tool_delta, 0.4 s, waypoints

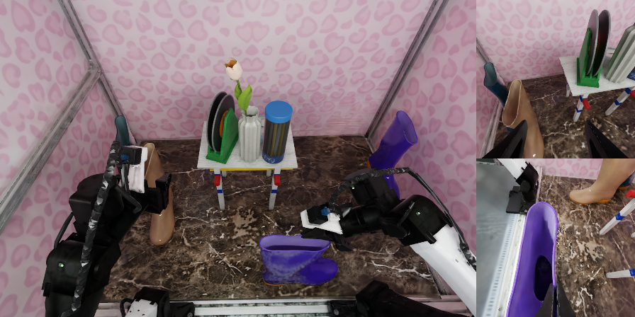R 155 598 249, -77 64 2, -3 -7 100, 3. L -205 476 346, 18 34 92, 98 0 -20, 63. Camera 892, -2 77 64, 100 2 0

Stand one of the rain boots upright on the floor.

R477501516498497501497 L500500500500500500501
